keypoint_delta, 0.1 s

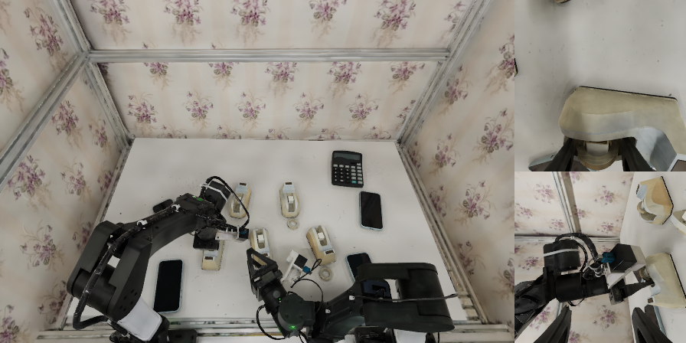R -7 713 304, -51 1 86, 1 100 0, 57. L -128 817 407, 1 98 19, -7 19 -98, 44. Camera 870, 1 77 64, 100 -1 0

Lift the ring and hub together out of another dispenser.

R500500500500495500500504500 L501501500498498500498501492
